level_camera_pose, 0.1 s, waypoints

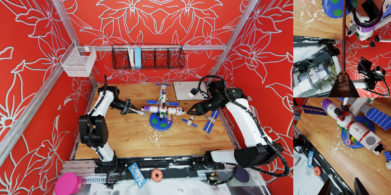R 263 590 383, -63 77 13, 67 45 59, 37. L -56 627 407, 88 46 -12, 36 -48 80, 16. Camera 863, 0 77 64, 100 -1 0
R566648346437577513567545559037 L486657352588546488536452580016

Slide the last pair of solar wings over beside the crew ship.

R575655351443581512569540560038 L481659356587548491531460587000
